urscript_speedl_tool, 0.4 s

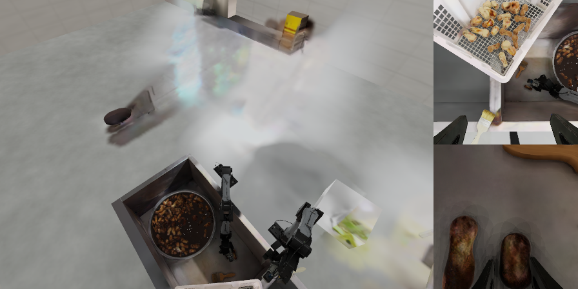R 90 1829 262, 15 88 -45, -94 0 -33, 39. L 256 1135 91, -39 87 -29, -63 -2 78, 92. Camera 1447, 0 80 60, 100 0 0

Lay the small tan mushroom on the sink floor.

speedl(in_tool([0.057, 0.041, -0.214, -0.04, -0.03, 0.07]), a=5) # right
rq_move(146) # right
speedl(in_tool([0.000, 0.000, 0.000, 0.00, 0.00, 0.00]), a=5) # left
rq_move(0) # left
